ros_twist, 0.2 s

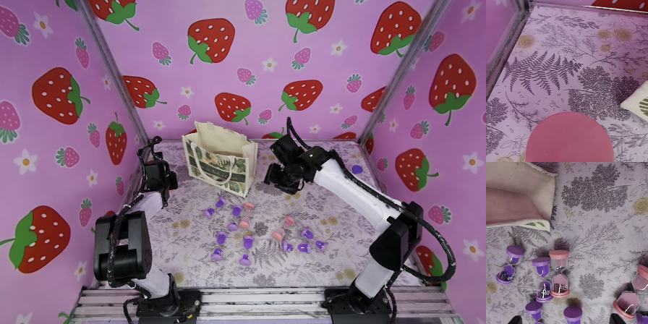R 329 -47 218, 33 26 -91, -24 -90 -35, 61. L 432 378 126, 77 18 -61, 20 -98 -4, 36. Camera -117 67 880, 64 -1 -77, -1 -100 0

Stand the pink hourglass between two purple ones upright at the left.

right_twist: {linear: {x: -0.085, y: -0.081, z: -0.117}, angular: {x: 0.00, y: 0.78, z: -0.37}}
right_gripper: {position: 0.062}
left_twist: {linear: {x: 0.107, y: 0.115, z: -0.023}, angular: {x: 0.05, y: -0.67, z: 0.12}}
left_gripper: {position: 0.000}
